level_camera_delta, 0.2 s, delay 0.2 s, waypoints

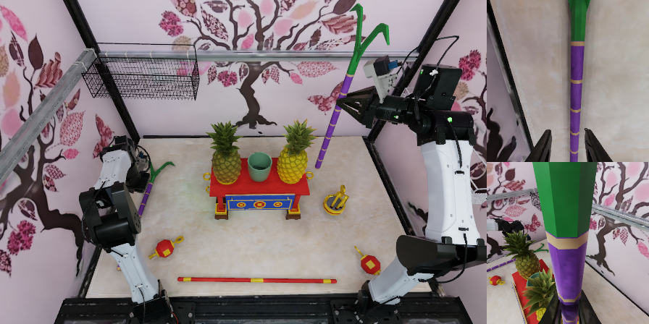R 253 385 517, -79 22 58, 59 1 81, 17. L -396 794 508, -14 99 9, 99 15 -7, 34. Camera 880, 0 77 63, 100 0 0

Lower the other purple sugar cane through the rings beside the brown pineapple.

R497505498497496501483 L499532483492498499499
